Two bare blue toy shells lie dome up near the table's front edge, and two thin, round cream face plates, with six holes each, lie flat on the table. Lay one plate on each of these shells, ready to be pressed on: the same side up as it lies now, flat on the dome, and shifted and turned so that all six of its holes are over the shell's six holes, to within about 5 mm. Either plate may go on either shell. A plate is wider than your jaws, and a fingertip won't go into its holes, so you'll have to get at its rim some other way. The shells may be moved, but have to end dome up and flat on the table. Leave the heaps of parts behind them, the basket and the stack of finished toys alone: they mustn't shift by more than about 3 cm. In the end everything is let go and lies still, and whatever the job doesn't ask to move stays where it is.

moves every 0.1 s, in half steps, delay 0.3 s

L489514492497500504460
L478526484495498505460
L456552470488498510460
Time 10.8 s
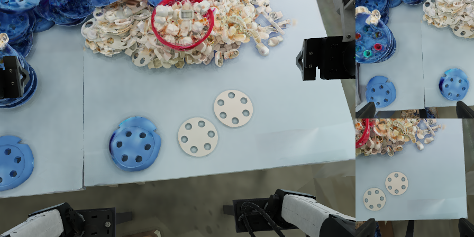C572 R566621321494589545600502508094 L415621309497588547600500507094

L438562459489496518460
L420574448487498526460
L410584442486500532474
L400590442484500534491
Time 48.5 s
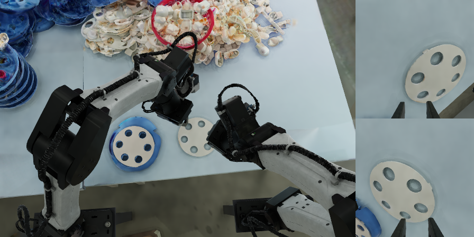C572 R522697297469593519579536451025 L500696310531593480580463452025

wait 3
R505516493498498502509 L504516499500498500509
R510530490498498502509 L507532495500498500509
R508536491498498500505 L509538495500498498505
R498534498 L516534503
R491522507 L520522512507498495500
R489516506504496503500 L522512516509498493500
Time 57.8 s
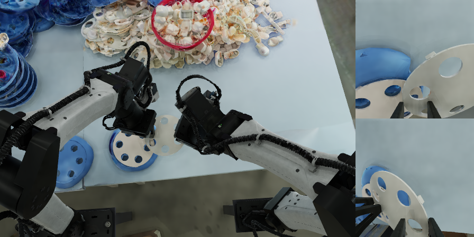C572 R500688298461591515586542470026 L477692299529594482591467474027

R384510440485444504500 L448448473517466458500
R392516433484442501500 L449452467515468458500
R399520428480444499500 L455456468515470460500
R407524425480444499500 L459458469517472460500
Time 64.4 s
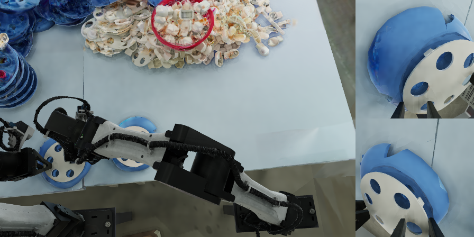C572 R428698286456589495588545516026 L407697276542590505589458519026

R500544465489492502500 L566480505504492466500
R500542465489492502500 L566478505504492466500
R500538465490490500500 L566476505504492466500
R500538465490490500500 L566474505504492466500
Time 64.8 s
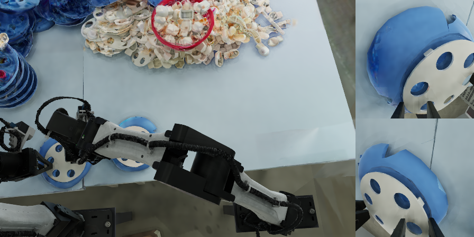C572 R429699286455589495588545516026 L407698276542591506589458519026

R500536465490490500500 L566474503504492464500
R500536465490492500500 L566474503504492464500
R500536465490492500500 L566474505504492464500
R500536465490492500500 L566472505504492466500
R500536465490490500500 L566472505504492466500
R492494466493494505500 L561458508506494466500
R485450467496496510500 L557442512507496469500
R488458465496498510500 L557444510505500468500
R492466466497500508500 L556446507503502470500
R487466467496498511500 L558452506503502468500
R483466469498498514500 L560458504501502468500
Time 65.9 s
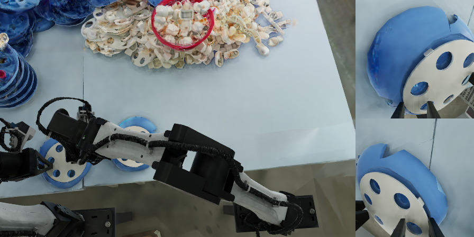C572 R429700286455589495588545516026 L407698276542591506589458519026

R492504466495496507500 L565470501501500468500
R498542463494496499500 L569480502503500468500
R500542464492494501500 L569484500504496466500
R500542465492492501500 L567486497502494466500
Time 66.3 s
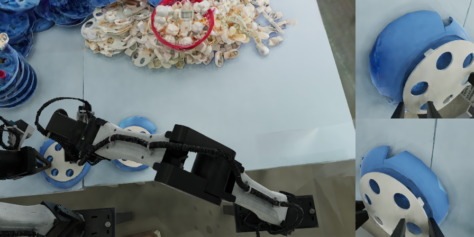C572 R428699286455589496588545514026 L406697277542591505589458517026

R498540465491492503500 L567484499502494466500
R495536467491492503500 L565480501502494466500
R495534467491492503500 L563476501503494468500
R495534467491492503500 L563476501503494468500
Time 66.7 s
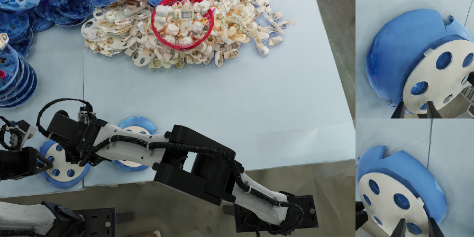C572 R429700286455589497588545513026 L407698277542591505589458517026

R495534467491492503500 L565476501503494468500
R495534467491492503500 L565476501503494468500
R495534467491492503500 L565474501503494468500
R495534467491492503500 L565474501501494468500
R490488466493490507500 L558458506505492468500
R483444467494488513500 L551442513507490469500
R489476468491486507500 L550440515509488469500
R495510469488486500500 L550438517510484467500
R494510466488484500500 L555452513509482469500
R494510466488482500500 L555464509511482469500
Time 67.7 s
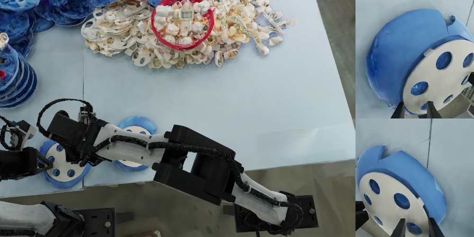C572 R429700286455589497588545513026 L407698277542590505589457517026

R494524464487482502500 L558472506507484469500
R495536461487484504500 L559480502503486468500
R496540463489488502500 L560480504505490468500
R496542463489490502500 L560482506505492468500
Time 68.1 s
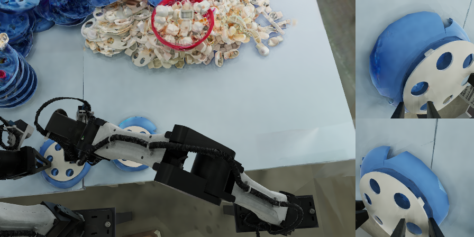C572 R428698286455589497588545515026 L406697277542590506589457518026

R496540463489490502500 L560480504505492468500
R496538463489490502500 L560478504505492468500
R498536463489490502500 L562478504505492468500
R498536463489490502500 L562476504503492468500
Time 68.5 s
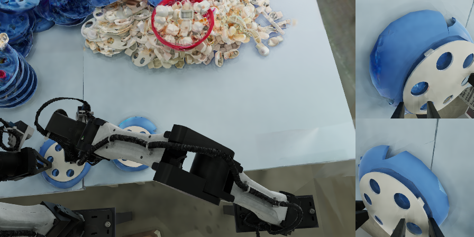C572 R428699286455589496588545516026 L406698277542590507588457519026

R498536463489490502500 L562476504503492468500
R496534463489490502500 L560474504503492468500
R498534463489490502500 L562474504503492468500
R498534463489490502500 L562474504503492468500
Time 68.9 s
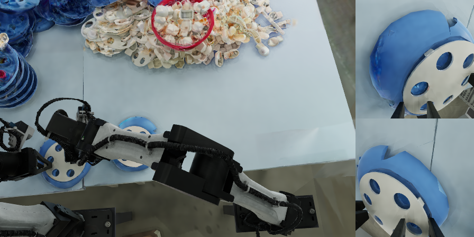C572 R428700286455589496588545516026 L406699277542591507589458519026

R529536472492496488500 L528478513507494483500
R560536484493500472500 L497482520510498500500
R577534491495502469500 L479486517507500507500
R593532500496502465500 L461490514504502513500
R589524499495502469500 L464486508505502509500
R584516496494500475500 L467482505503502505500
R566488493497500481500 L478464500502500500500
R547462498498498489500 L484444499
R569446502498500487500 L495432505
R594440506497500483500 L504426511
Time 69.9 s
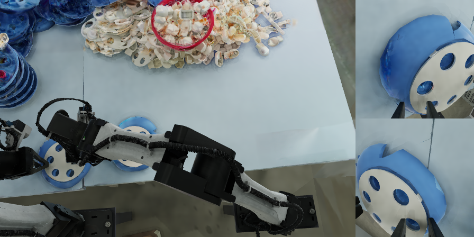C572 R429699286456589496588544516026 L404698278540591507590460517026

R642444514494502477500 L513418520504502503500
R683462519491504470500 L522410528501504504500
R708482519488506463500 L529406533
R713490514486504461500 L531404534502502502500
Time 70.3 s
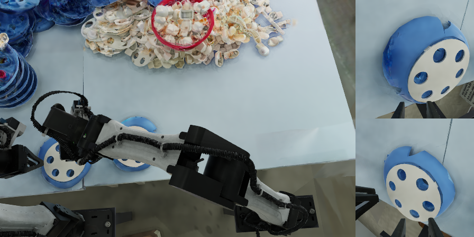C572 R429685287448585498584551518026 L403692278541591507589459517026

R708492507486502463500 L533406532500500502500
R709494499484502463500 L535406532
R710496495482500462500 L537404533500498500500
R710496491480500462500 L537404531502498500500
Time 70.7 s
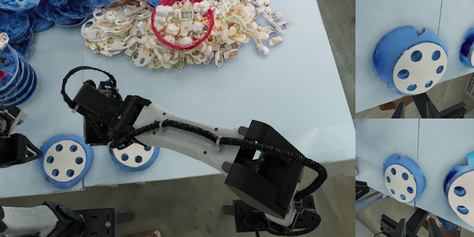C572 R449672294448586502585551514026 L406682283539592504591461511026

R698504483480498464500 L536408528
R683514472478498464500 L534414524502496500500
R655526459475496465500 L530426517502494500500
R634534454473494467500 L526436515504494499500
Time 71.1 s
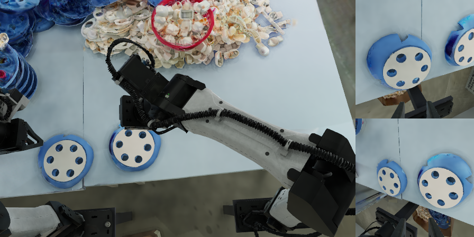C572 R471662302450586506586549511026 L410672288537593501592463507026

R610542448471494467500 L521448508504494499500
R597546445471494469500 L515452507506494499500
R580546445472496471500 L513458508506494499500
R570544445474496473500 L511462508508494499500
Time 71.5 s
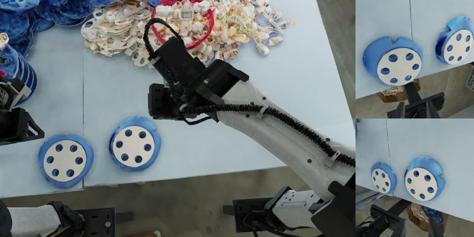C572 R484656305452587508588547510026 L413666291537593499593463507026

R566542448476498476500 L509464508508496499500
R564540448476498476500 L509466508508496499500
R563540450475500478500 L509466508510496500500
R563540450475500478500 L507470507508496501500
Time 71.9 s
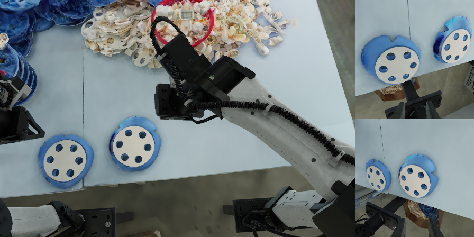C572 R488657305455589505589545511026 L414665291537593498593463508026

R557538453477500478500 L506480503506496501500
R544530459481500481500 L504490503
R532520467484498485500
R524512476488500490500
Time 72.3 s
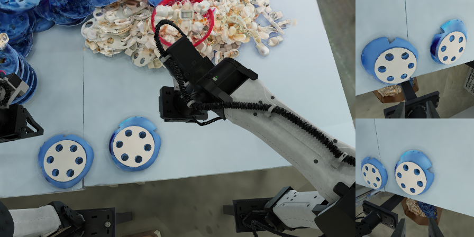C572 R491658304456590503590543510026 L415662292537593501593463508026

R517508485491500492500
R510504490495500495500
R505502495
hold
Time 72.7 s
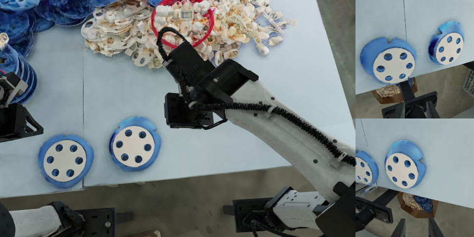C572 R495661300462592497592538508026 L415660292537593502592463509026

hold
hold
hold
hold
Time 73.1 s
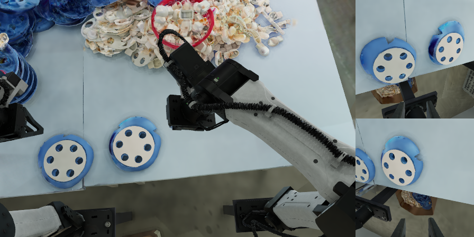C572 R496662298464593495593536507026 L415660292537593502592463509026

hold
hold
hold
hold
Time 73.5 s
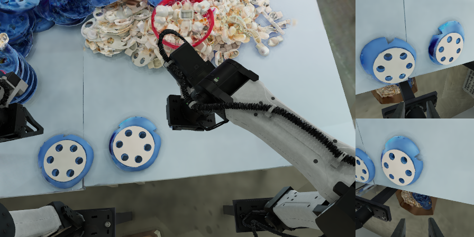C572 R496662298464593495593536507026 L415660292537593502592463509026

hold
hold
hold
hold
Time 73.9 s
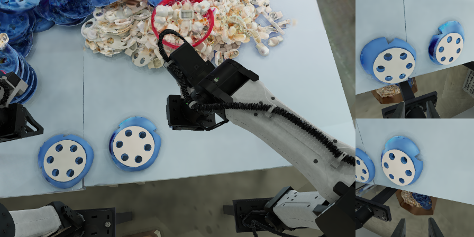C572 R496662298464593495593536507026 L415660292537593502592463509026

hold
hold
hold
hold
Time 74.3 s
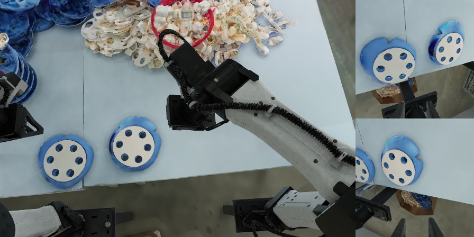C572 R496662298464593495593536507026 L415660292537593502592463509026

done
